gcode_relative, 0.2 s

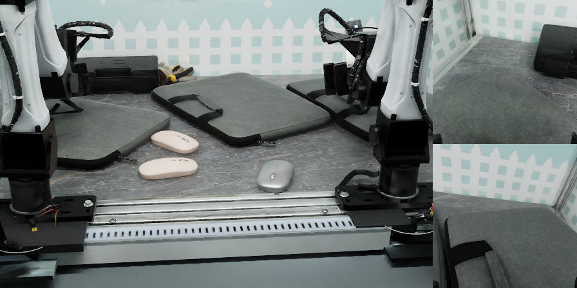R 367 -326 124, 99 -10 -14, -8 -98 17, 92. L 386 331 108, 91 30 -28, 31 -95 -2, 92. Camera -865 74 502, 91 -7 -40, -8 -100 0

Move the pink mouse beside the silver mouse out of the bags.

T1 G91 G1 X-0.1 Y7.1 Z1.2 A0.1 B0.8 C0.4 S92.0
T2 G91 G1 X-4.6 Y0.6 Z0.1 A-0.4 B0.9 C0.1 S92.0
